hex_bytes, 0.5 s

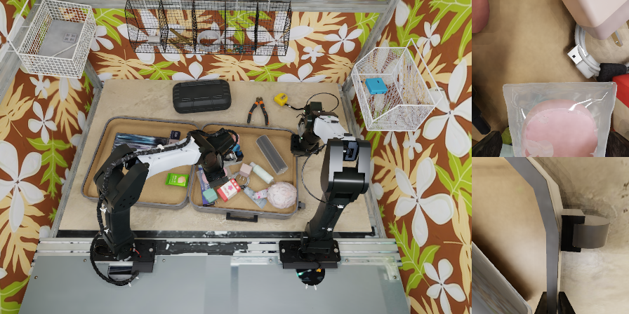R 252 906 504, -15 99 7, 98 15 -8, 9. L -54 910 424, 14 98 13, 37 7 -93, 90. Camera 958, 2 88 47, 100 -2 0

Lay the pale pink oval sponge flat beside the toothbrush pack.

8008008008027FF807F318078108067EE7FE80B263
